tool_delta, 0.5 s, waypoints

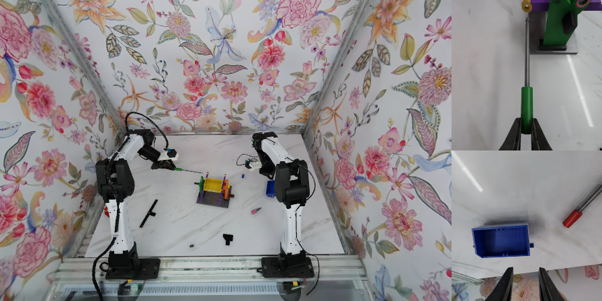R 227 810 509, 35 93 -10, 33 -2 94, 29. L -268 794 542, 65 76 -10, -16 1 -99, 12. Camera 901, 0 77 64, 100 0 0

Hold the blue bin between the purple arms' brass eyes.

R504500511499497491500 L500500500500500500488
